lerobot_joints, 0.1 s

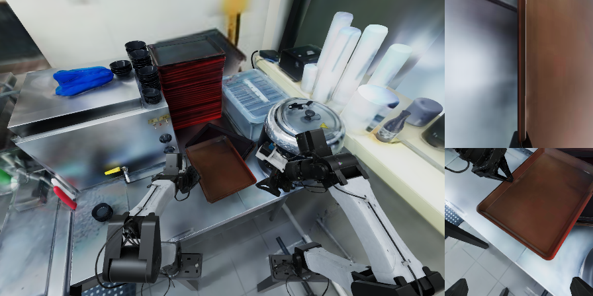R joints 16 63 75 -69 -30 -37, 219 -80 293, 32 62 -72, 89 -46 -1, 86. L joints 0 74 39 -20 24 -43, 314 161 108, 53 -41 -75, 38 -68 63, 2. Camera -122 64 829, 65 -1 -76, 1 -100 2
{"right_j1.pos": 15.9, "right_j2.pos": 63.4, "right_j3.pos": 75.5, "right_j4.pos": -68.6, "right_j5.pos": -30.3, "right_j6.pos": -37.2, "right_grip.pos": 91, "left_j1.pos": -0.2, "left_j2.pos": 73.7, "left_j3.pos": 38.9, "left_j4.pos": -19.8, "left_j5.pos": 23.9, "left_j6.pos": -42.9, "left_grip.pos": 3}

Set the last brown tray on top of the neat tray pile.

{"right_j1.pos": 15.9, "right_j2.pos": 63.4, "right_j3.pos": 75.5, "right_j4.pos": -68.6, "right_j5.pos": -30.3, "right_j6.pos": -37.2, "right_grip.pos": 92, "left_j1.pos": -4.2, "left_j2.pos": 81.9, "left_j3.pos": 46.9, "left_j4.pos": -10.1, "left_j5.pos": 15.2, "left_j6.pos": -53.0, "left_grip.pos": 0}
